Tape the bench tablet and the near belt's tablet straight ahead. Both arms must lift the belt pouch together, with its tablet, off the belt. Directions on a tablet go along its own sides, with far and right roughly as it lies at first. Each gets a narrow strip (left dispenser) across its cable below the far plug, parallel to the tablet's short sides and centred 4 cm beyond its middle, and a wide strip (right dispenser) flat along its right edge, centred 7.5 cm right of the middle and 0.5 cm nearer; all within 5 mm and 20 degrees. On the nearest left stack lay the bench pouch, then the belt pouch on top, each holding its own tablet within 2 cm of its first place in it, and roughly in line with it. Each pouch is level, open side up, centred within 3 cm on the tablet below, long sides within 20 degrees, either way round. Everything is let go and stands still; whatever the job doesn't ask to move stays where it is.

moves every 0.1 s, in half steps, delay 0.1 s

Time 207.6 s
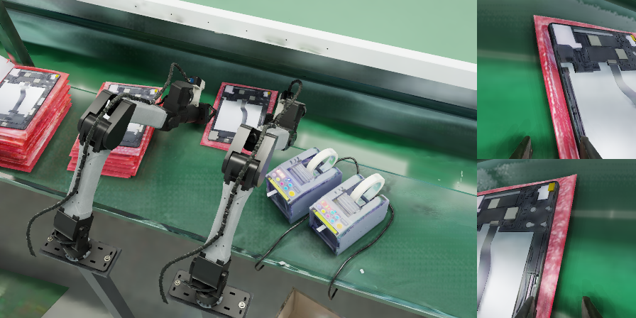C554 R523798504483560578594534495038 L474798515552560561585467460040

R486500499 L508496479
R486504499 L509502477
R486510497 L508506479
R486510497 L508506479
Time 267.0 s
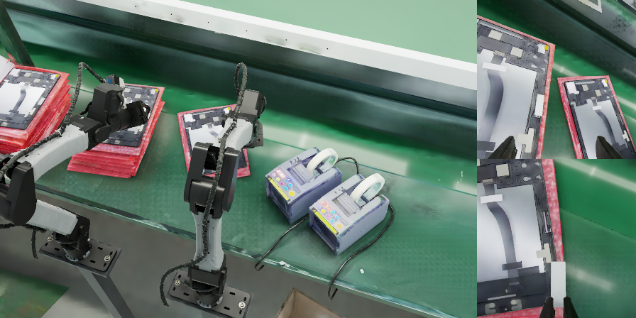C554 R501780471496587549600499508010 L426756479527559576593463496065

R478558575506476501500
R482558549504486503500
R485538523504490503500
R488520516504492503500
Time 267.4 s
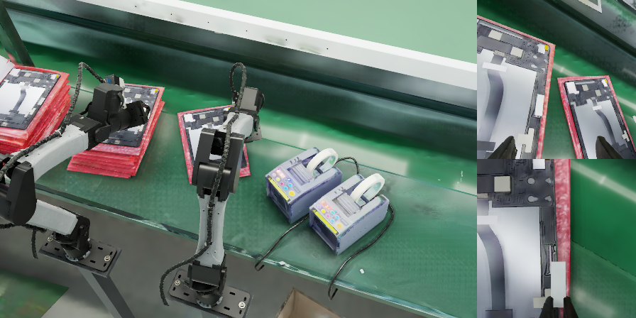C554 R498789481492587549598499518010 L426756479527559576593463496065

R490508510504494503500
R491510506501494504500
R489510504501494504500
R489512504499494504500
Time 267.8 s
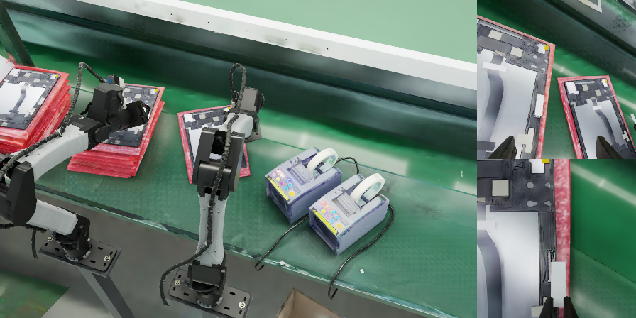C554 R498790483492586550598499518010 L426756479527559576593463496065

R489512502499494504500
R489512502499494504500
R489512502499494504500
R489512502499494504500
R489512502499494504500
R489512502499494504500
R492512500
R494510501
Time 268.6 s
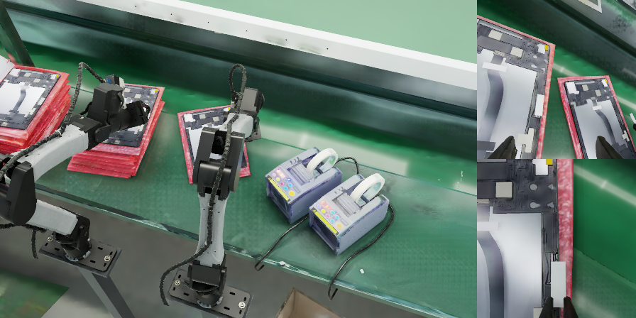C554 R498790483490586551598500519010 L426756479527559576593463496065

R496506501
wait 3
R498510502
R497516505
R496520507
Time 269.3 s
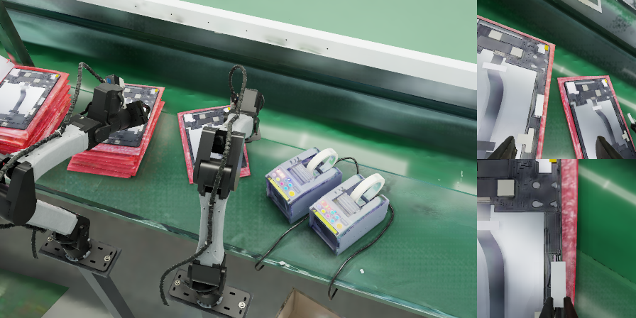C554 R497792483489586550598500520010 L426756479527559576593463496065

R495522505
R497516505
R499514506
R499516506
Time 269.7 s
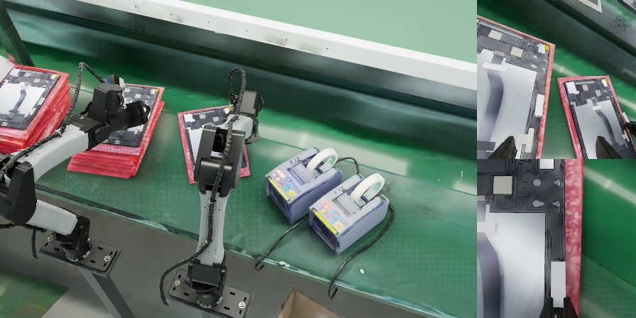C554 R496794484489586550598500521010 L426756479527559576593463496065

R497518504
R498514502
R500506500
hold
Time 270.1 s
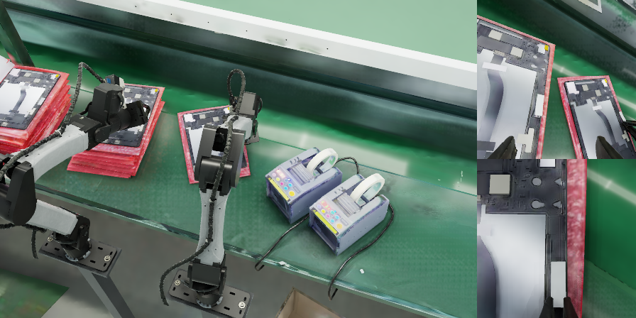C554 R496796485489586550598500522010 L426756479527559576593463496065

R501504496
R501504496
R501504496
R501504496
R501504496
R501504496
R501504496
R501504496
R501504496
R501504496
R501504494
R501502494
R501502494
R501502496
R501502496
R501502496
R501502496
R501502496
R503502496
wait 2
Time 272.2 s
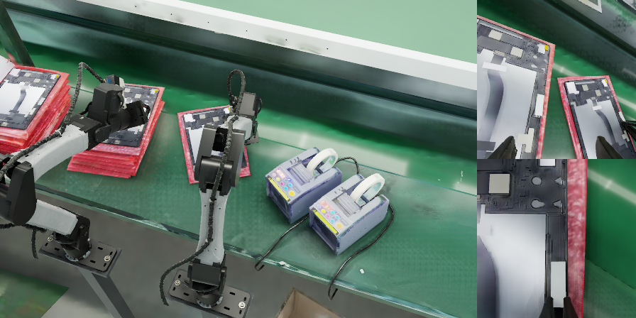C554 R496797485488586550598501521010 L426756479527559576593463496065

hold
R502498498500502498514
R502500498500502498510
R500500498500500500505
hold
